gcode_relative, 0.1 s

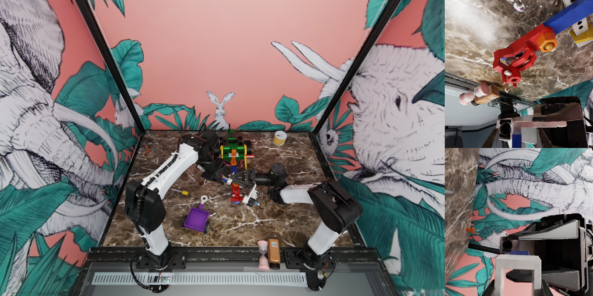R 271 15 202, 1 100 5, -27 -4 96, 32. L 262 51 203, -15 -56 -82, 82 -53 21, 31. Camera -118 71 880, 63 -2 -77, 0 -100 2

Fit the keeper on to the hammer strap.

T1 G91 G1 X0.0 Y0.0 Z0.0 A0.0 B0.0 C0.0 S0.0
T2 G91 G1 X0.2 Y-0.5 Z0.4 A0.0 B0.0 C0.0 S26.3
